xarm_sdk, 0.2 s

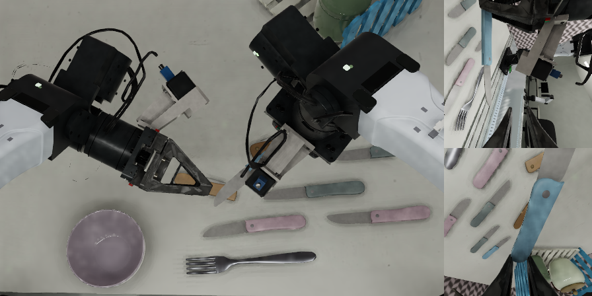R 265 -101 146, 19 4 -98, 59 79 15, 20. L 177 31 182, -39 -89 -24, -28 -13 95, 20. Camera -2 -3 853, 32 1 -95, 1 -100 -1
right.set_servo_cartesian([265.5, -101.0, 146.1, 171.2, 7.2, 142.0])
right.set_gripper_position(177)
left.set_servo_cartesian([177.5, 31.4, 181.8, 104.0, -11.5, -26.2])
left.set_gripper_position(181)

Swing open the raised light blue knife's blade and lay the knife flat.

right.set_servo_cartesian([289.6, -106.6, 118.4, 175.2, 3.5, 133.9])
right.set_gripper_position(0)
left.set_servo_cartesian([173.6, 34.4, 195.0, 101.8, -11.8, -25.9])
left.set_gripper_position(180)
